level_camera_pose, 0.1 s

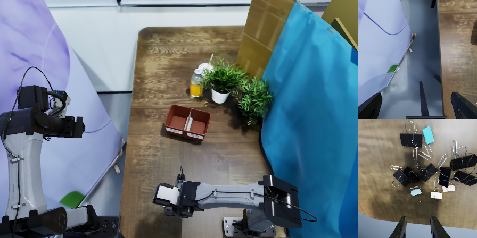R -4 890 163, -19 98 3, 98 19 -8, 33. L -371 652 385, 0 89 46, 100 0 0, 92. Camera 965, 1 84 55, 100 -1 0
R499723291481598503598519492033 L407663346500589546600500500092

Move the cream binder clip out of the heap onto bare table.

R500725290486599500599514492032
